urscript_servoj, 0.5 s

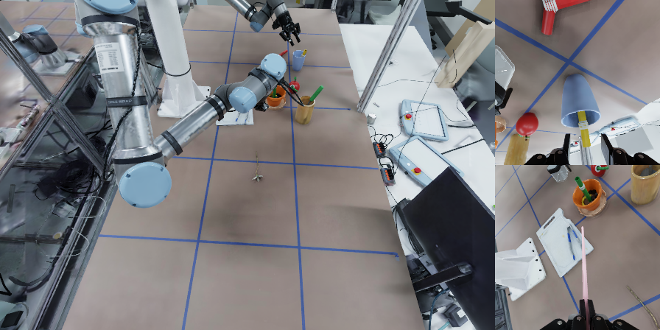R joints 57 -82 119 -85 153 -2, 379 -317 280, -24 41 -88, 76 -48 -44, 7. L joints -54 -104 -77 -173 -111 162, 622 384 161, 52 -53 -67, 78 61 12, 45. Camera 410 -1123 1006, -3 57 -82, 100 5 0
servoj([0.9922, -1.4299, 2.0856, -1.4890, 2.6677, -0.0409]) # right
rq_move(236) # right
servoj([-0.9345, -1.8145, -1.3477, -3.0262, -1.9290, 2.8206]) # left
rq_move(123) # left

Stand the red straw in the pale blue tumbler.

rq_move(255) # right
servoj([-0.9959, -1.7601, -1.6507, -2.2970, -2.1222, 3.6688]) # left
